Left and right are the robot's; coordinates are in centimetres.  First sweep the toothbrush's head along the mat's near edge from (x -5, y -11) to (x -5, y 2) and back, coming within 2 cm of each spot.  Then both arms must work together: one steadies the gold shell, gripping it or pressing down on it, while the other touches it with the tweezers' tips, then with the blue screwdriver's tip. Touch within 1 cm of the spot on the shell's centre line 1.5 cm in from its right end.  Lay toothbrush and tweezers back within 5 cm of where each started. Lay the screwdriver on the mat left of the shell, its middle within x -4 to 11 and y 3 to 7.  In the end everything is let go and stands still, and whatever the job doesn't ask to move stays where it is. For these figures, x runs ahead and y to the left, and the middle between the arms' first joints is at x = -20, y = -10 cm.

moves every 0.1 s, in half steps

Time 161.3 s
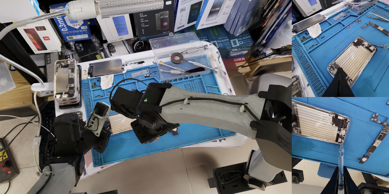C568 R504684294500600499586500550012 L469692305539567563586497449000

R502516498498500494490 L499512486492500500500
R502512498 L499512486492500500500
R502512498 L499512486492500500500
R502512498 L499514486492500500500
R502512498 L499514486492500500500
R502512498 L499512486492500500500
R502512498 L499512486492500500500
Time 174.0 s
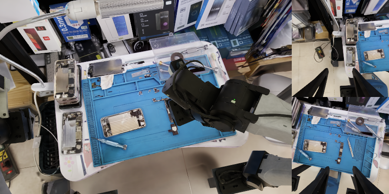C568 R523657310481589542592501540057 L424643293494587549599500511060

R533460513508514500500
R528464509508512500500
R526466505506508500500
R524468505506508500500
R524468505506508500500
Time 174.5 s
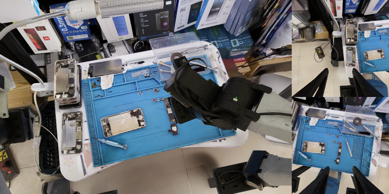C568 R525656310482589543593500538057 L424643293494587549599500511060

R522466505508508500500
R518472503506506500500
R514484503504504498500
R510498502
R506502500
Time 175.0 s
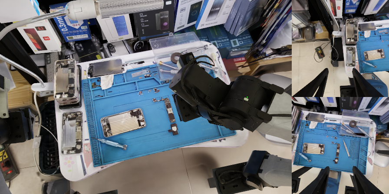C568 R527652311483587546594500535057 L424643293494587549599500511060

hold
hold
hold
hold
hold
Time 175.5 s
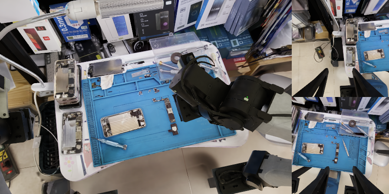C568 R528652311484588546594499535057 L424643293494587549599500511060

hold
hold
hold
hold
hold
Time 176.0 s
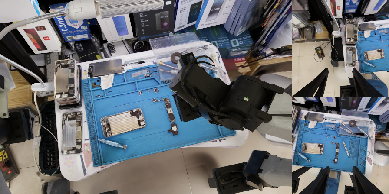C568 R528652311484588546594499535057 L424643293494587549599500511060

hold
hold
hold
hold
hold
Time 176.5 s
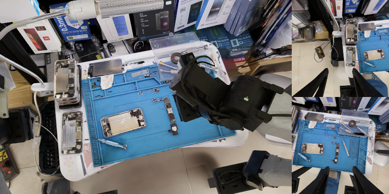C568 R528652311484588546594499535057 L424643293494587549599500511060

done
